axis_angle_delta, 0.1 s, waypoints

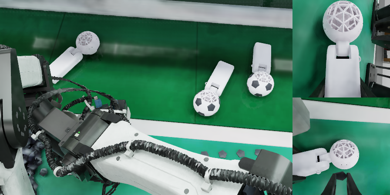R 196 60 86, 32 -14 -94, 3 -99 15, 17. L 202 138 40, -43 -65 -62, -68 -22 70, 44. Camera -20 -5 709, 52 5 -85, 10 -100 0

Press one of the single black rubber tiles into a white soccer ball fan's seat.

right position: 0.5 -0.6 0.5; rotation: -0.21 -0.90 -0.37 3.5; gripper: 0.0
left position: 0.0 -0.1 0.0; rotation: -0.16 -0.27 0.95 0.4; gripper: 0.0
